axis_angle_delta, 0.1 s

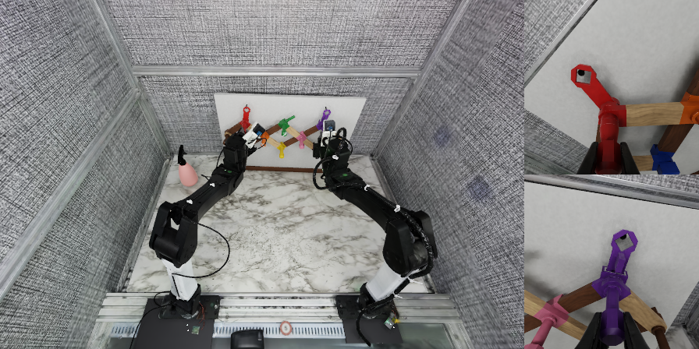R 526 -183 338, 100 -6 -2, -6 -99 14, 19. L 544 131 337, 100 -6 -1, -5 -73 -68, 19. Camera -124 59 886, 64 0 -77, 0 -100 0

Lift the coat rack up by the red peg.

right position: -0.1 0.1 0.5; rotation: 0.15 -0.74 0.66 0.7; gripper: 0.0
left position: 0.1 0.0 0.4; rotation: 0.04 -0.62 -0.79 0.6; gripper: 0.6
